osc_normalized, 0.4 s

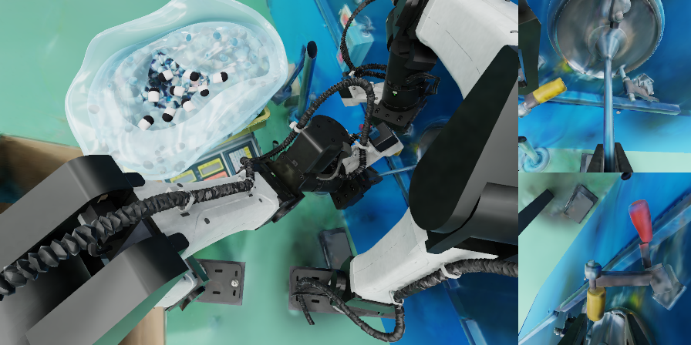R 308 -232 608, -18 -25 -95, 81 -58 0, 30. L 207 -188 616, 15 -89 -42, -92 -28 27, 8. Camera 52 -2 1071, 32 6 -95, 7 -100 -4

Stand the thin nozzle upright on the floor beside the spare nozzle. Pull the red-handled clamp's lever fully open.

[-0.035, -0.005, -0.001, -0.017, -0.008, -0.018, 0.35, 0.000, 0.000, 0.000, 0.000, 0.000, 0.000, 1.00]
